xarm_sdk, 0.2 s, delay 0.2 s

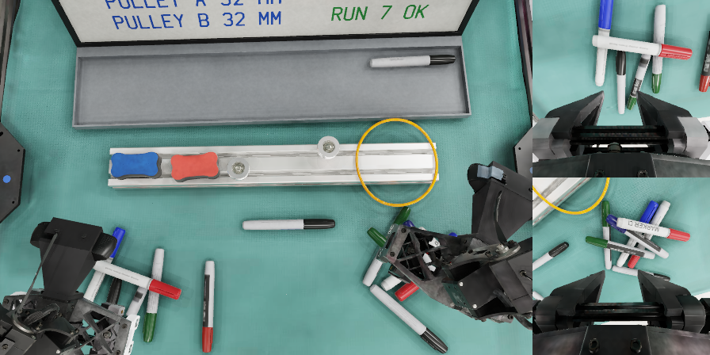R -139 -196 101, 2 4 -100, -47 -88 -5, 46. L -199 238 64, 1 1 -100, -20 -98 -2, 45. Camera -130 1 681, 20 0 -98, 0 -100 -1
right.set_servo_cartesian([-139.2, -195.8, 100.8, -177.4, 0.3, -28.3])
right.set_gripper_position(595)
left.set_servo_cartesian([-198.7, 238.0, 64.3, -179.1, -0.4, -11.5])
left.set_gripper_position(580)

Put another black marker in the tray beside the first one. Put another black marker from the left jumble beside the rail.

right.set_servo_cartesian([-187.5, -201.0, 87.6, -179.7, -0.6, -19.3])
right.set_gripper_position(598)
left.set_servo_cartesian([-198.7, 238.1, 64.3, -179.1, -0.4, -11.4])
left.set_gripper_position(589)
